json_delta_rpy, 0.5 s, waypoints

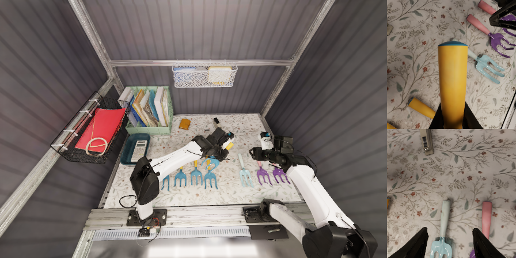R 290 -306 154, 62 15 -77, 7 -99 -14, 56. L 278 -111 173, 26 -55 -80, -81 -58 14, 21. Camera -50 59 796, 63 -1 -78, -2 -100 -1

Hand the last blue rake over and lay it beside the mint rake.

{"right": {"position": {"x": -8.8, "y": -21.1, "z": -5.2}, "rotation": {"roll": -7.9, "pitch": 4.2, "yaw": 0.5}}, "left": {"position": {"x": 7.5, "y": -29.8, "z": -94.4}, "rotation": {"roll": 15.9, "pitch": 6.9, "yaw": 52.8}, "grip": 0.04}}
